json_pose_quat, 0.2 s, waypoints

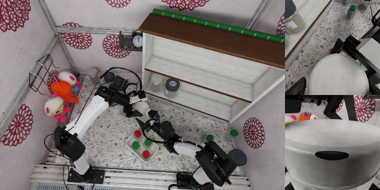R 312 5 191, 67 74 -8, 74 -67 0, 80. L 323 20 256, 6 -74 -67, -100 -9 1, 92. Camera -91 -3 982, 57 2 -82, 5 -100 1
{"right": {"position": [0.312, 0.005, 0.191], "rotation": [0.276, -0.670, -0.298, -0.621], "gripper": 0.080}, "left": {"position": [0.323, 0.020, 0.256], "rotation": [0.274, 0.676, -0.616, 0.296], "gripper": 0.092}}

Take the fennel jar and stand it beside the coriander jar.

{"right": {"position": [0.313, 0.002, 0.193], "rotation": [0.277, -0.669, -0.292, -0.625], "gripper": 0.066}, "left": {"position": [0.317, 0.056, 0.287], "rotation": [0.268, 0.682, -0.611, 0.301], "gripper": 0.093}}
